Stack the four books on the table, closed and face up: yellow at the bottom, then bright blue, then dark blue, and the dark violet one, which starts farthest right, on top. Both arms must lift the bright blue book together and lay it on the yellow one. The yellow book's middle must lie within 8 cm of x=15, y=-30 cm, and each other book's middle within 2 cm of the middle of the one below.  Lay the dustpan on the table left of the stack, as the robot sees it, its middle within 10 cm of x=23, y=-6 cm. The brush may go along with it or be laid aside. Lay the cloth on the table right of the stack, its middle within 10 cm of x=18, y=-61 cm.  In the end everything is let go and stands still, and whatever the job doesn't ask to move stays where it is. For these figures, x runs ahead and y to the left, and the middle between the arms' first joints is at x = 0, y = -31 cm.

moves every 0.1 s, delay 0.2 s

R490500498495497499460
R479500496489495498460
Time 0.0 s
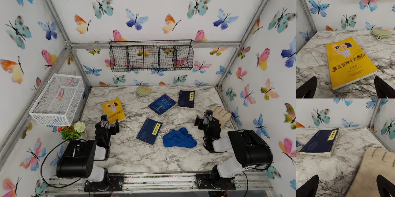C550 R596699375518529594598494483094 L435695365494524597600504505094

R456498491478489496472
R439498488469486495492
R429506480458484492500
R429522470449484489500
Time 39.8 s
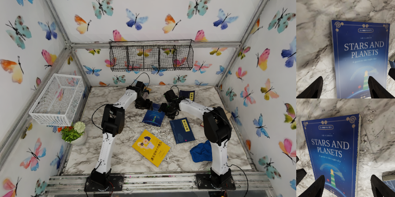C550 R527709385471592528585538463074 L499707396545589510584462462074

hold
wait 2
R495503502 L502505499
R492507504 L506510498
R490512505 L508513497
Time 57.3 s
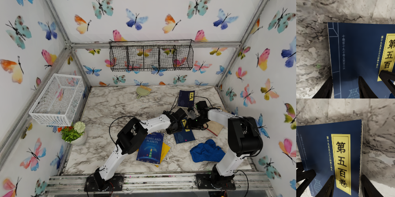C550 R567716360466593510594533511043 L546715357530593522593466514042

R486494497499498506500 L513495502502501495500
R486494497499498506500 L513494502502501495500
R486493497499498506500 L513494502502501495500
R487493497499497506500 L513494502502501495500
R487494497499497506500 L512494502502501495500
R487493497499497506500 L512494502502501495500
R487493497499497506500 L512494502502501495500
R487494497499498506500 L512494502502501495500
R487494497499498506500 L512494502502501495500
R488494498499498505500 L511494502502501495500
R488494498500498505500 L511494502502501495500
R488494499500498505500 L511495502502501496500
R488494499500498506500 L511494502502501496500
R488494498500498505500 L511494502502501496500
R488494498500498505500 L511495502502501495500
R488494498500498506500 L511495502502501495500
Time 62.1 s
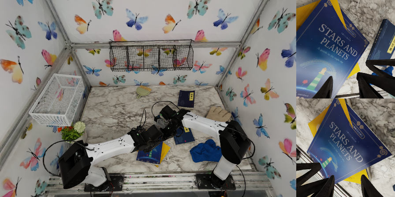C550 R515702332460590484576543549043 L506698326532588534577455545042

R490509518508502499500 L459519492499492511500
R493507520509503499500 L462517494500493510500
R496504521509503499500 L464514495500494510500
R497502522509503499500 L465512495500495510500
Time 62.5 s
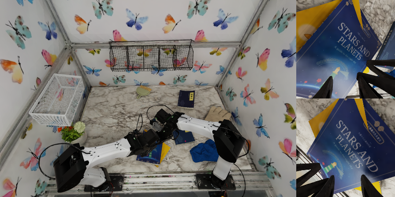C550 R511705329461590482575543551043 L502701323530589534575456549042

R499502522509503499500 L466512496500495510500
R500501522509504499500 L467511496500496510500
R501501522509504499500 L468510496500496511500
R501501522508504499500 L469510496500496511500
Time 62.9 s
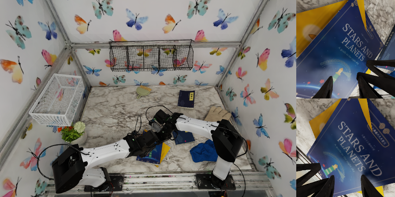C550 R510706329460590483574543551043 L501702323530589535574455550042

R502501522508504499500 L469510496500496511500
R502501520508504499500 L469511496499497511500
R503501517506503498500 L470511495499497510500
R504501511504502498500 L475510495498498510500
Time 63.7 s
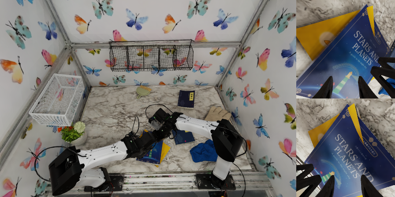C550 R509706335460591491576538553043 L495704322522590537576460551042

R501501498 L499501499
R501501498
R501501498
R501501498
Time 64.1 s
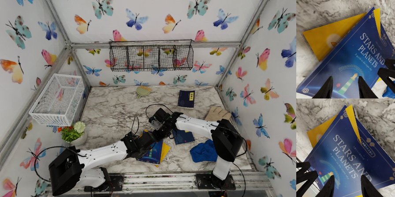C550 R510706335461592491576538553043 L494704322520591536577462552042

R501501498
R501501498
R501501498
R501501498
R511500502499502500524 L502494500500500499524
R520499506499504500524 L503487500500501499524
R542497514499508500513 L516486509500505499513
R557491519500510501500 L530485519500509499500
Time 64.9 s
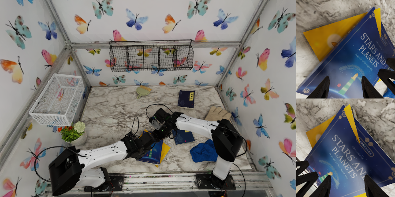C550 R512707336461592491578538550066 L493704321520591536577463552065

R569484524502512502500 L549487534500514499500
R572483526503511502500 L560493541500518500500
R573485524503510502500 L568493545500521499500
R573488522502509501500 L572491546501523498500
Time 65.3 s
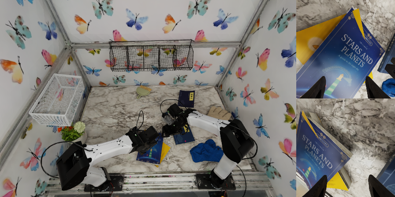C550 R534705346461592498586538534067 L504701330522592533582464545065

R570490518501508501500 L571491545501524497500
R567489517501508501500 L568495543500524498500
R552493514501505501500 L556507532499520500500
R540496515503504501500 L547517523498517501500
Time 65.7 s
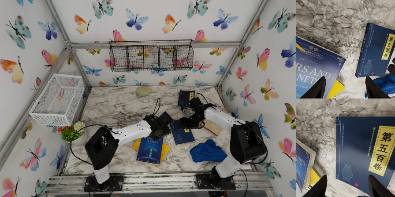C550 R560703355461592504591537517067 L527698347531590530588461526065

R519506511503500501500 L532524510497512502500
R503516507502498502500 L524524504497508501500
R494517504502497502500 L516518500498505501500
R492515502502498502500 L515512500499503499500
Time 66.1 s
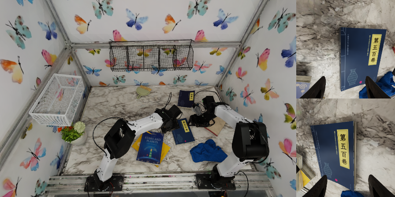C550 R571704359462592508592537510067 L538703354533591525591462515065

R492509501502498501500 L514508501
R492505502502498501500 L514506501
R493504501 L513505501
R494504499 L512505501
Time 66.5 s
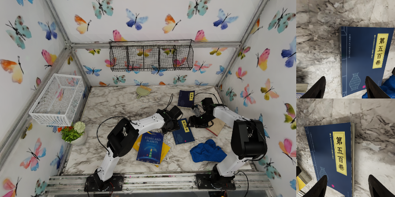C550 R571708360462592509592537511067 L538706354533591524592463514065

R494503498 L512504500
R494503498 L512503500
R495503498 L510503499
R495503498 L507502499
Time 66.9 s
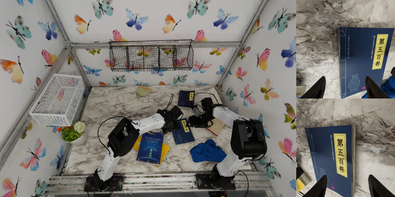C550 R570708360462592510592537511067 L540707355533591524592463514065

R496502498 L504500499
R497501498
R498500499
hold
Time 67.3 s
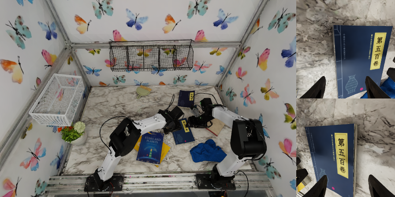C550 R569709360461592509592537512067 L542707355535591523591462513065

hold
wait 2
R496504500 L503505501
R492509499 L507511501
R490514499 L509515501
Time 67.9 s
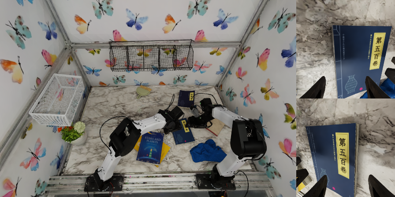C550 R569709359461592509592538513067 L542707355535591523591461513065

R492516500 L509517501
R495513502 L506512502
R497509503 L505507503
R498506504 L504502503
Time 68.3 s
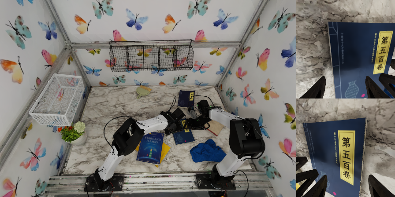C550 R566714358461592507591538513067 L544713354534591522592463512065

R499504504 L503501503
R500503503 L502501502
R501502502 L500501502
R502502501
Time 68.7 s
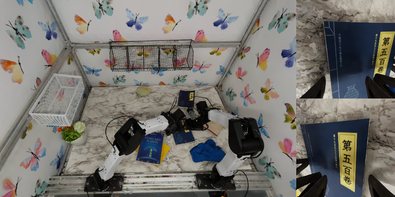C550 R565715359460591508591539513067 L545714355535591523592462512065

R502502500
R502502500
R502501500
hold
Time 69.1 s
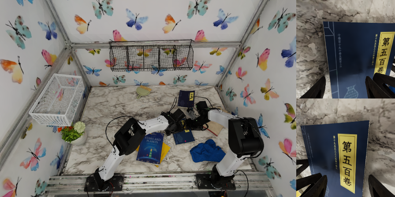C550 R565715359460591509591539513067 L545714355535591523591461512065

hold
hold
R498501500500500500476 L502502501500500501476
R495502500500500500476 L505502501500500501476
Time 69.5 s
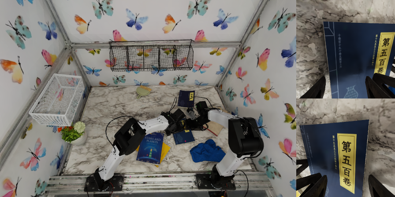C550 R565715359461591509592538513067 L545714355535591523591461513065

R492502499500500500487 L507503501500500501487
R486501497 L514500501
R486499497500499503500 L514499501501502497500
R486497497500498505500 L514497501501502496500
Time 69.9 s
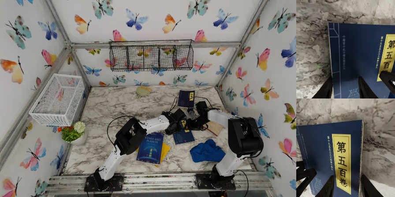C550 R566716359464593510593534511043 L545715356531592523593466515042

R486495497500498505500 L514496500501502495500
R486494496500498506500 L514495500502502495500
R486494497500498506500 L514494500502502495500
R486493496500497506500 L514494500502502495500
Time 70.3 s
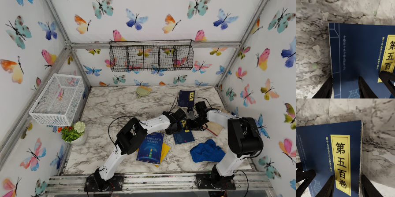C550 R566717359466593510594533510043 L545715356530593522593467515042

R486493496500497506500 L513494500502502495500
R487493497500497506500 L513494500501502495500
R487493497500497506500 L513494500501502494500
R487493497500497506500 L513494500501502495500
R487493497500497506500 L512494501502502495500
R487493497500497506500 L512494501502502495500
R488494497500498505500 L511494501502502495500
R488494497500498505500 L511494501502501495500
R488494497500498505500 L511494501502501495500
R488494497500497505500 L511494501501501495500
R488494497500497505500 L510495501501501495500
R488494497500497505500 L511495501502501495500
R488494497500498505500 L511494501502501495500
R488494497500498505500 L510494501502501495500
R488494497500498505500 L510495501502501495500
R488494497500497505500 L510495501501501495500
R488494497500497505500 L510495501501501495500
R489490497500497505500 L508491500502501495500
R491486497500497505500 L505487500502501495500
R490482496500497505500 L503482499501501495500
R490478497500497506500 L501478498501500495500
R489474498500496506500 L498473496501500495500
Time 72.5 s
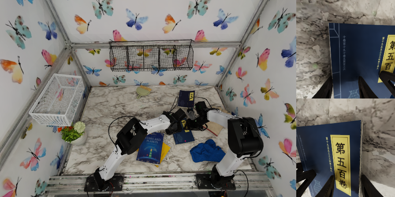C550 R566716359466593510594533510043 L545715356529593523593467515042

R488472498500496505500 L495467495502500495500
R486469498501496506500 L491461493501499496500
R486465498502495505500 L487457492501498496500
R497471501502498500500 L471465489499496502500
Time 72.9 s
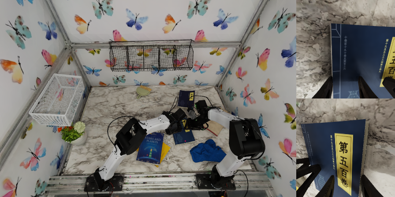C550 R562710357460592506591539513043 L548710356536590524591461512042

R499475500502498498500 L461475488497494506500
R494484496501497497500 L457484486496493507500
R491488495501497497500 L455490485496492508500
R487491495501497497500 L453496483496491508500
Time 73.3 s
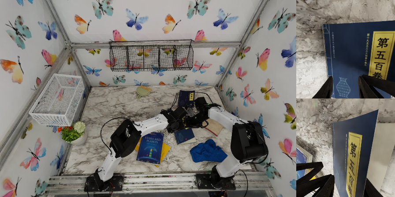C550 R558703356458591506590541517042 L547701353540588527589456512042

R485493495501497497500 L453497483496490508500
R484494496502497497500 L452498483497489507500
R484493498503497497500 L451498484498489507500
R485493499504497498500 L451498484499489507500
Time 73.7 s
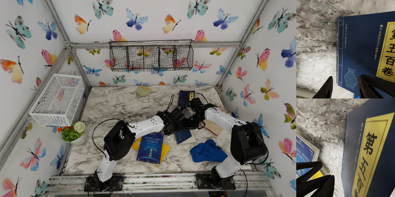C550 R551702351458591501588541523042 L539700348538589526588457518042

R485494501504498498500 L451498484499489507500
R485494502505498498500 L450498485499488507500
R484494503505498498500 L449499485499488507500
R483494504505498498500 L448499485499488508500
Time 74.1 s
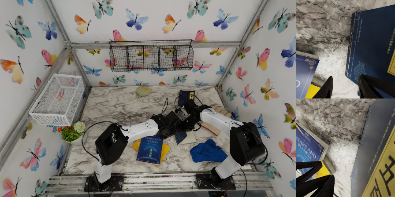C550 R543702346458591496586541529042 L532700343537589527587457524042

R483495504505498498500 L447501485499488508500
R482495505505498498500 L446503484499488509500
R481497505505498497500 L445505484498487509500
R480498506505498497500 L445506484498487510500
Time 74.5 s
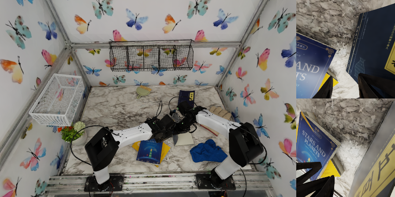C550 R536701342457590494584542536042 L525698338537588530584455529042

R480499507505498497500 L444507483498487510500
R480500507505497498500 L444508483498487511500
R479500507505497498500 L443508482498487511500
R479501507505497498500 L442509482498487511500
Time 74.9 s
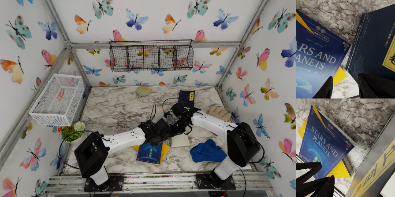C550 R528700339458590491581542541043 L518697333536588532581454536042

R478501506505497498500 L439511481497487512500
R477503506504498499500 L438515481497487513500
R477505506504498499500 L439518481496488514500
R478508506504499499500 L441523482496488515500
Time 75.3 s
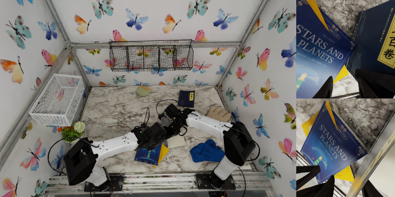C550 R521700336460591490578540547043 L512695329537586536577450540042

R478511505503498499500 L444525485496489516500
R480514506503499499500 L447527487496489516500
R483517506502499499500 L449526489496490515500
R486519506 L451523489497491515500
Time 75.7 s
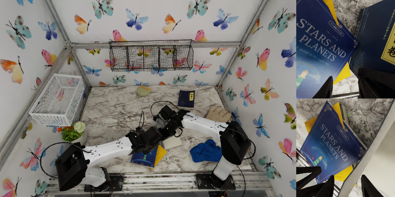C550 R515700334460591490576539551043 L507698325534587536575451545042

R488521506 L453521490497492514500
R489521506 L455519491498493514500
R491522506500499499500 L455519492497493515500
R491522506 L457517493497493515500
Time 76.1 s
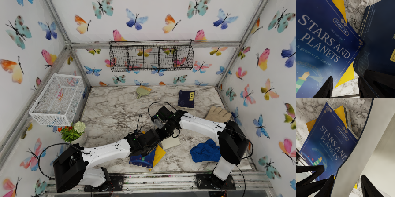C550 R513700334460591491576539552044 L504700324534587537573451547042

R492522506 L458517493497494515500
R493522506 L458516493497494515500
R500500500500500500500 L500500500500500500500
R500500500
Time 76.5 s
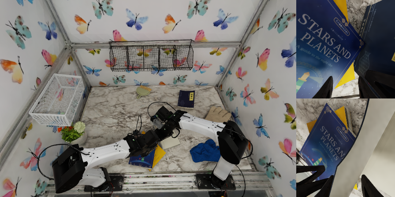C550 R512700334460591491576539552044 L504701324534587537573451548042

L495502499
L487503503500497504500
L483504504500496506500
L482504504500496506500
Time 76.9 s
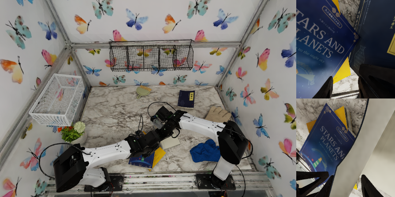C550 R512700334460591491576539552043 L508700323539585536572448546042

R504500501 L478502501500496506460
R508500503500501499500 L475501497500496506460
R512499504500502499500 L467501492499498508480
R517498505500503499500 L460503489498499510500
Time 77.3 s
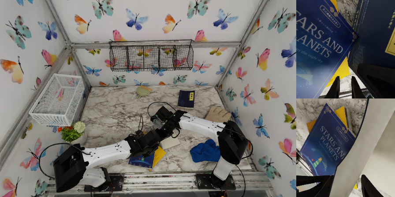C550 R512700334460591491576539552043 L509699323541584537571446545000

R522497507500504498500 L452511489496503516500
R525497510501505497500 L447519491494508521500
R528498514503506495500 L443525492491513525500
R532499518505507494500 L443524491490518527500
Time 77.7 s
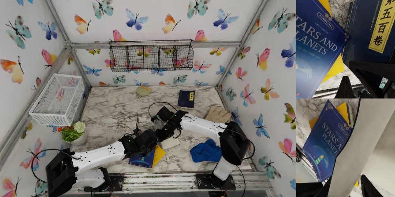C550 R513699332458590487575542551043 L505693324542582539571443542000

R535500520505509493500 L445519489489521527500
R536501522506510493500 L448516487489524526500
R537502523507510492500 L447518485487525527500
R538502524507511492500 L446519483486525528500
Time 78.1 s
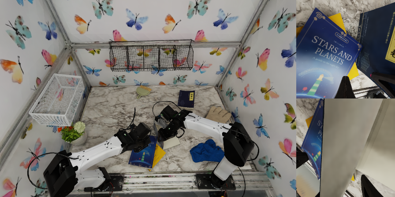C550 R519699333458590488578543546043 L495695328534589531584456531000

R539503524508511490500 L446518482485525527500
R539504524508511490500 L446515481485525527500
R539507524509510488500 L446514480485525526500
R540509524509510488500 L446512479485525526500
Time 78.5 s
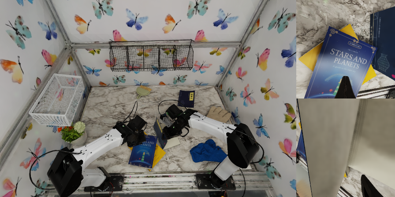C550 R526699336459591492582541540043 L485696331523595522596474514000

R540511524509509487500 L447512478484523525500
R539512524509508487500 L448511479485521525500
R536510524510507487500 L451514478486517522500
R534509523510506487500 L454516478487514520500
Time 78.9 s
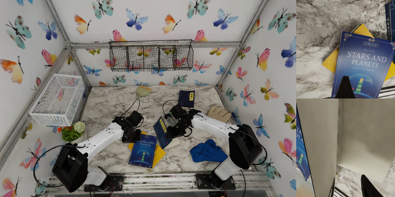C550 R533702338464593494587535535043 L477698332512598513599489493000

R530507522510506488500 L460516477488509516500
R527505522510505490500 L465517476488506514500
R525504521509505491500 L468517473487503513500
R523502520509504491500 L470516473487502512500
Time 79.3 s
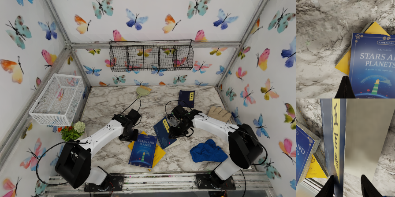C550 R537705339469595497589530533043 L472699334506599512598496482000

R521501519508504492500 L473514474488500511500
R520501517508504492500 L474512474488500510500
R520500517508504493500 L474511474489499510500
R519500517508504493500 L474510473488499510500
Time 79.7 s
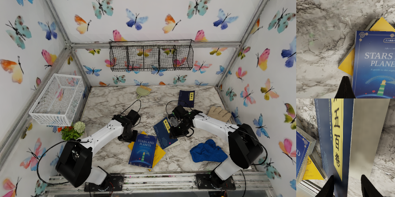C550 R538705340470595498590529533043 L471701334504599511598498480000

R519500517507504493500 L474510473488499510500
R516499515507503493500 L478507476489499509500
R512500511505502494500 L483504479491499507500
R507500507504501496500 L488503483493500506500
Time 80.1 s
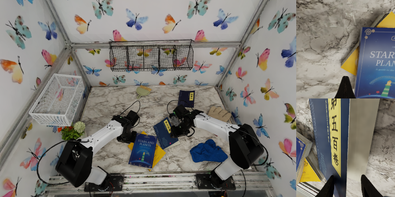C550 R541706342473596502591525532043 L468703332501600508598501481000

R504499505502500498500 L491501487494500504500
R502499503 L495500492496500502500
L498500495
hold
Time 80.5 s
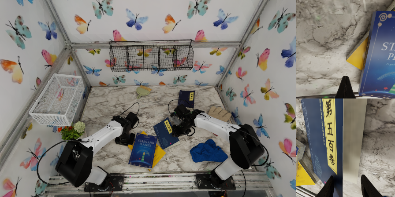C550 R543706344476597505592521532043 L465703328496600502598504481000

hold
hold
hold
R502505501501501498500
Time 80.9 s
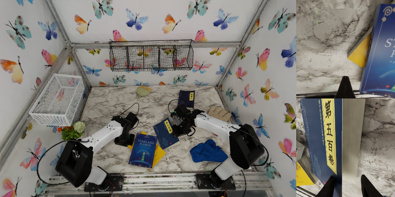C550 R543706344476597505592521532043 L465703327495600501598505481000

R506511502501501496500
R508518502502502493500
R510525501502502491500
R510529499501502491500
R509530499500503491500
R505526498500502494500
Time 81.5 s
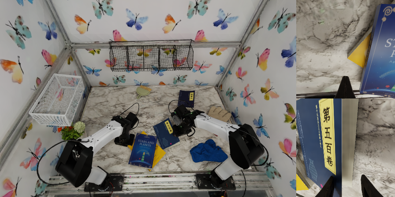C550 R545709346482598509594514532043 L465703327495600501598505481000

R502522497499501496500
R501517496499501497500 L505505501501501499500
R500515494498501497500 L509510502501502497500
R499504489498501496500 L513515502501502496500
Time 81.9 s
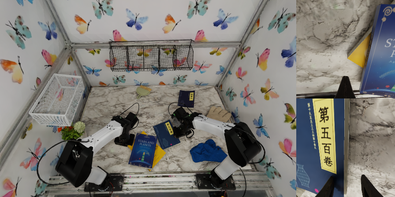C550 R546713347485598511594510531043 L465703327496600501598504481000

R499494484498502496500 L517518502501503495500
R498486477498502495500 L517516502501503496500
R497478474499502495500 L516514502501502497500
R492481468499503495500 L514510502
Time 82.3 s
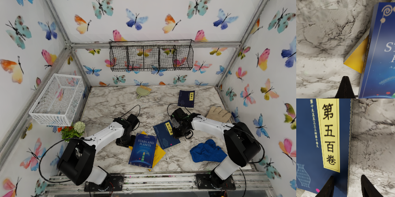C550 R546712344488599510594508532043 L468709327499600501598502478000

R488489463498503494500 L513508501
R488498459496504493500 L513505500
R490502459496505493500 L512502499
R496508467497506494500 L512501499
